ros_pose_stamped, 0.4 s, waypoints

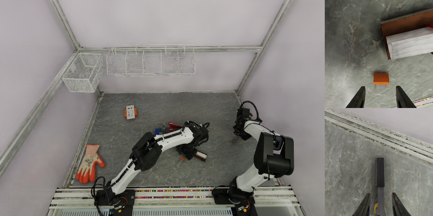R 333 -457 56, 22 -50 -84, -91 -41 0, 33. L 200 -66 42, -9 8 -99, -65 -76 0, 44. Camera -118 54 881, 63 0 -78, -1 -100 -1
right_pose: {position: {x: 0.3328, y: -0.4573, z: 0.0559}, orientation: {x: 0.804, y: -0.521, z: 0.240, w: 0.157}}
right_gripper: {position: 0.0328}
left_pose: {position: {x: 0.2002, y: -0.0663, z: 0.0417}, orientation: {x: -0.937, y: 0.345, z: 0.056, w: 0.021}}
left_gripper: {position: 0.0442}

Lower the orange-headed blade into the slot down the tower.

right_pose: {position: {x: 0.3416, y: -0.4677, z: 0.0409}, orientation: {x: 0.805, y: -0.518, z: 0.244, w: 0.154}}
right_gripper: {position: 0.0326}
left_pose: {position: {x: 0.1984, y: -0.0681, z: 0.0245}, orientation: {x: -0.934, y: 0.354, z: 0.048, w: 0.014}}
left_gripper: {position: 0.0460}
